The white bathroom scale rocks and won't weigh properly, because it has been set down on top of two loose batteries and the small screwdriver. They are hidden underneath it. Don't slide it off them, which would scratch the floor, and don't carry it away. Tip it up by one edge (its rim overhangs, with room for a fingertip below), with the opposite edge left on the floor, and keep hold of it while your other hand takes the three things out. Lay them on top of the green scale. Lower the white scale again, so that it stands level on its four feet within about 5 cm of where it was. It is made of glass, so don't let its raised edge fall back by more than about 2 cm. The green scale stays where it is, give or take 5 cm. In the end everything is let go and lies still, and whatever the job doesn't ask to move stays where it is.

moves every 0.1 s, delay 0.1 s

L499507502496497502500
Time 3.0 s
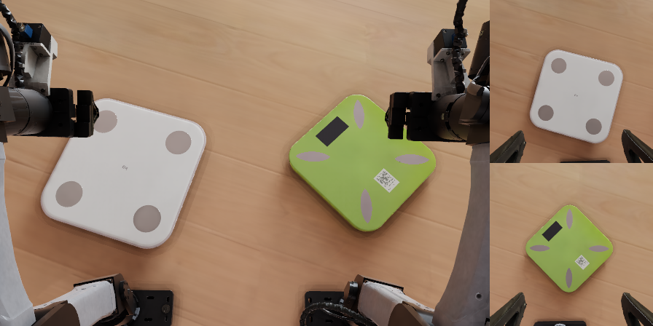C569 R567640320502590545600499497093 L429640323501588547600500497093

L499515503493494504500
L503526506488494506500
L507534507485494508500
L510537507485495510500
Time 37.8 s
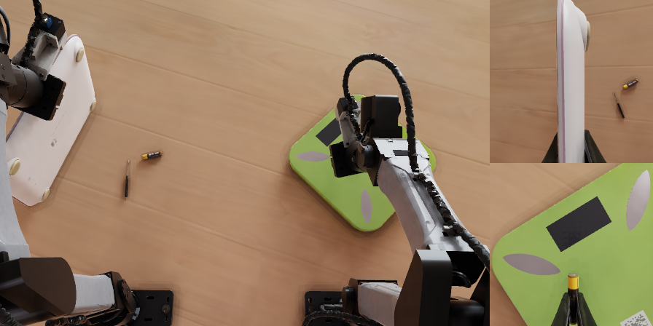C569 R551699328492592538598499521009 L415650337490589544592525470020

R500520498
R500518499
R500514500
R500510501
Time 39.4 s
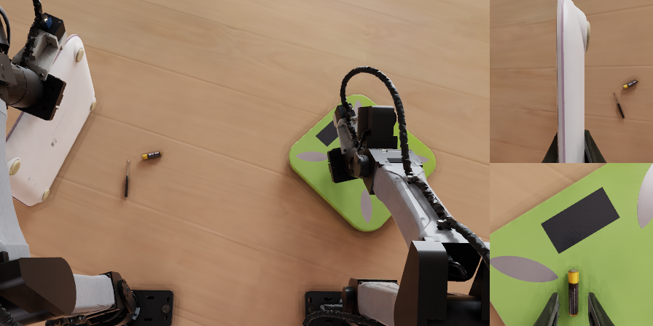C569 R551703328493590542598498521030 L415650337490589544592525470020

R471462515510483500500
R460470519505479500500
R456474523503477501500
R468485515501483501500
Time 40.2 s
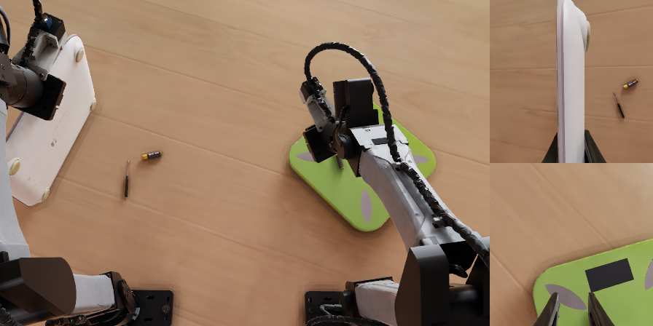C569 R534691338479586547588495548030 L415650337490589544592525470020

R461489510500481501500
R465490509500484501500
R462491507500483501500
R460491506499482501500
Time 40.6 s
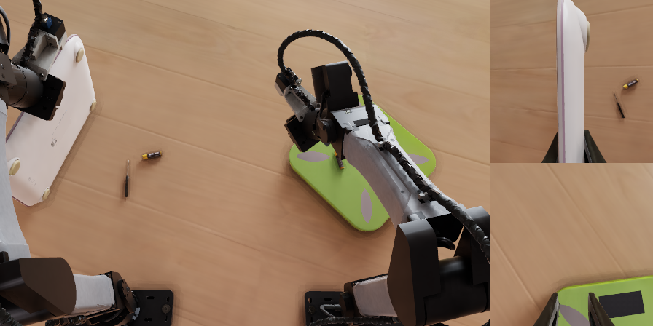C569 R525689342473586543580495560030 L415650337490589544592525470020

R464491506499484501500
R461492504499483502500
R459493502499482502500
R463494501499484502500
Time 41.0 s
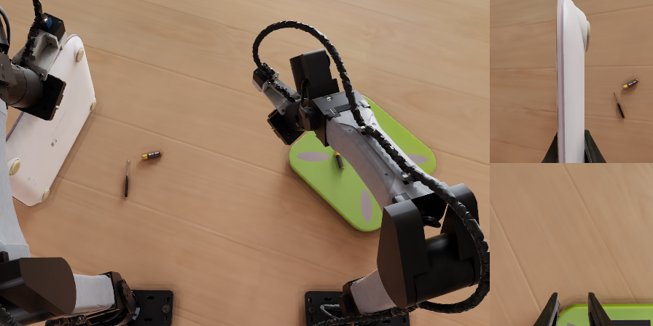C569 R514688345467586539571495570030 L415650337490589544592525470020

R459495500500482502500
R457495499499481501500
R462495499499483501500
R458495497499482502500
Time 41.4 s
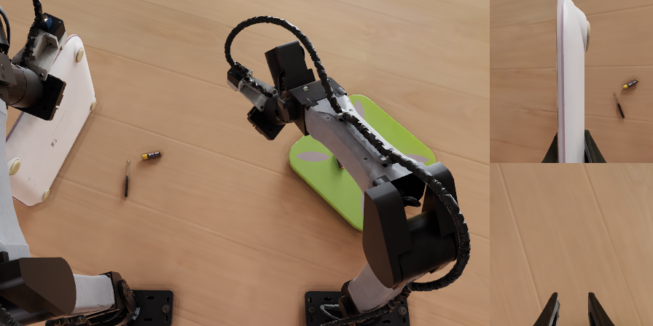C569 R503689347462586533559495580030 L415650337490589544592525470020

R458497494499482502500
R462497494499484502500
R458498492499483502500
R456498490499482502500
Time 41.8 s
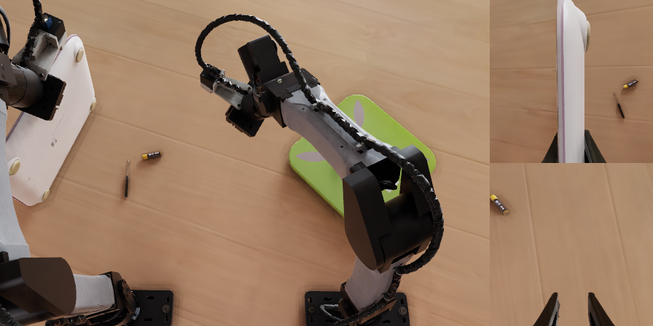C569 R492689347457586528547495588030 L415650337490589544592525470020

R460498491499483502500
R458500488499482502500
R458501486498482502500
R461500487498484502500
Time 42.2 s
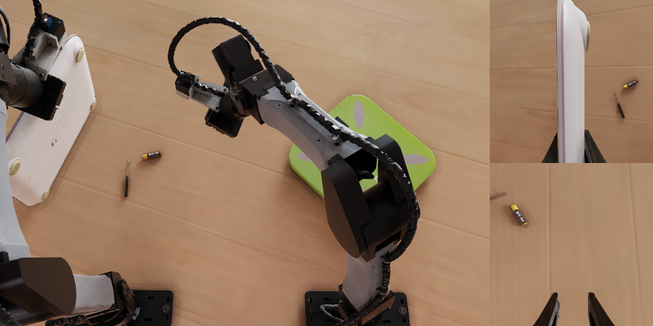C569 R480690346453586521534495594030 L415650337490589544592526470020

R459501484498483502500
R458502481498482502500
R462501483498483502500
R460504479498483502500
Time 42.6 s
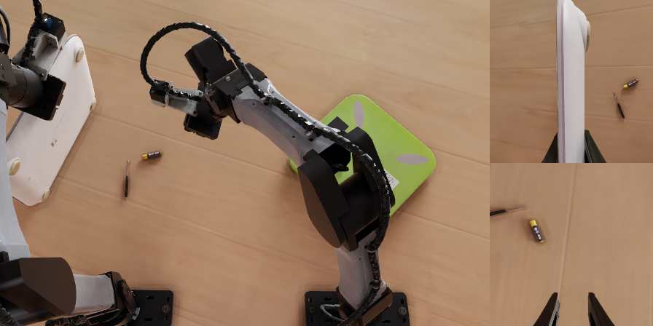C569 R468692343450586515520495598030 L415650337490589544592526470020

R460505477498482502500
R463504478498484502500
R466507479497485502500
R472508481497487501500
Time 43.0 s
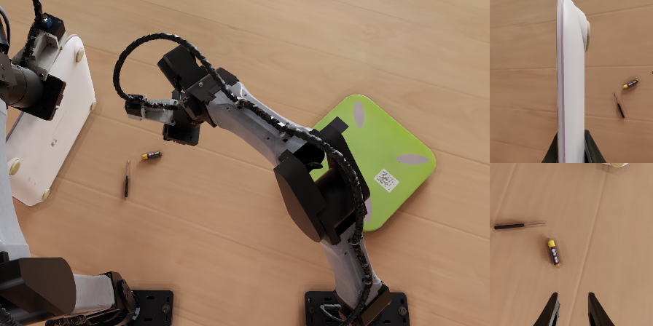C569 R457695339448585508506495600030 L415650337490589544592526470020

R475509484497489501500
R478508485497491501500
R483504486497492501500
R488504488497494501500
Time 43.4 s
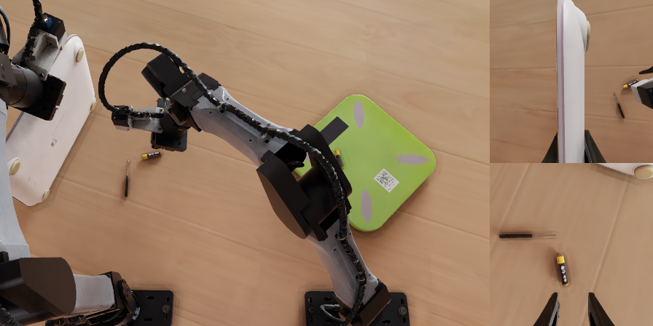C569 R450699336448586503499496600030 L415650337490589544592526470020

R491504490496495500500
R492506491496495500500
R492507490496495500500
R493507489496495500500
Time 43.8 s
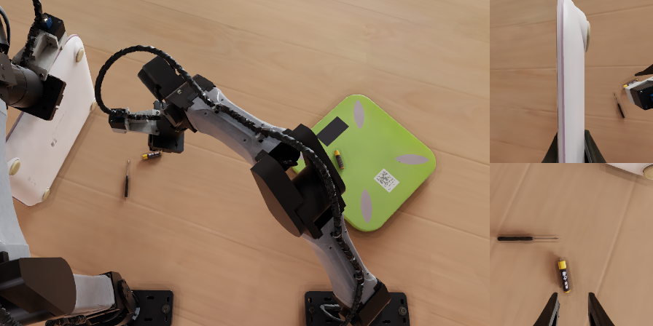C569 R449701336449586501498497600030 L415650337490589544592526470020

R493507489496495500500
R493505490496495500500
R493502490497496501500
R493499490497496501500
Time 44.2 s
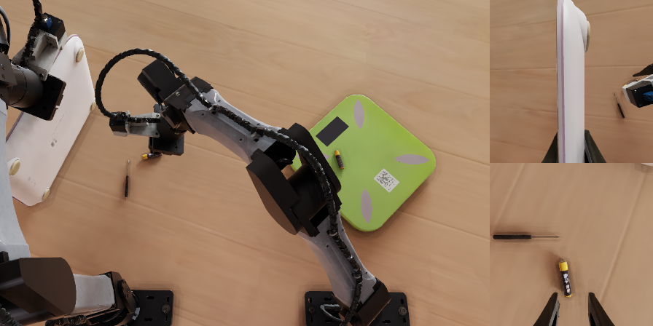C569 R449704335450587500497498600030 L415650337490589544592526470020

R493497490497496502500
R494497490497496502500
R494497491497496502500
R495498492498497501500
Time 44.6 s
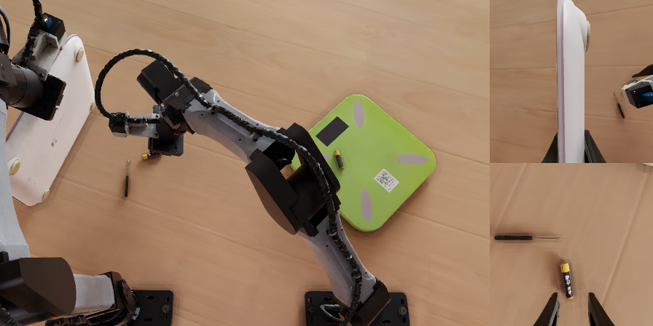C569 R448704335450586499496499600030 L415650337490589544592526470020

R496499494
R499500497
hold
hold
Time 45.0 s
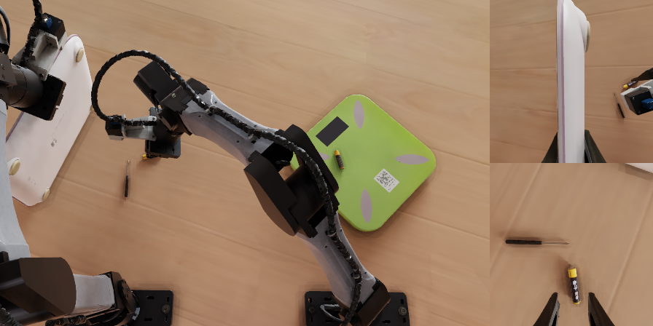C569 R447703333449586496493501600030 L415650337490589544592526470020

hold
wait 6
R500507501500495500500
R499514501500490500500
R499514500500490500500
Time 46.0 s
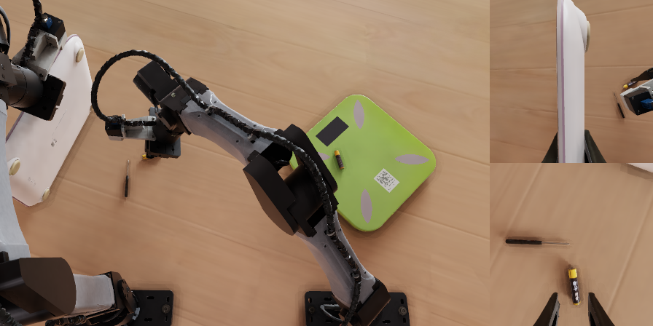C569 R446704333449586495491500600030 L415650337490589544592526470020

R501515497499490500500
R503511497499492500500
R501507499500493501500
R502507499500495501500
